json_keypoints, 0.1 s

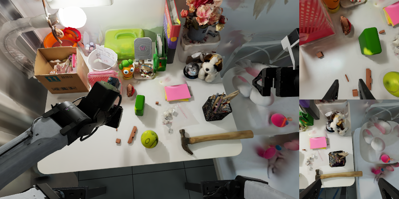R 281 -355 309, 49 0 -87, 0 -100 0, 95. L 283 98 124, 43 -21 -88, -35 -94 5, 33. Camera 55 -6 721, 41 -3 -91, -4 -100 2
{"right": {"points": [221.8, -354.7, 413.8, 281.0, -297.2, 309.5, 281.1, -411.8, 309.4]}, "left": {"points": [230.7, 123.0, 229.0, 273.4, 73.2, 125.1, 291.9, 122.8, 122.4]}}

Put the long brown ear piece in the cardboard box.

{"right": {"points": [221.8, -354.7, 413.8, 280.9, -297.2, 309.5, 281.1, -411.8, 309.3]}, "left": {"points": [206.6, 86.8, 197.3, 223.5, 37.7, 86.0, 243.7, 85.5, 80.2]}}
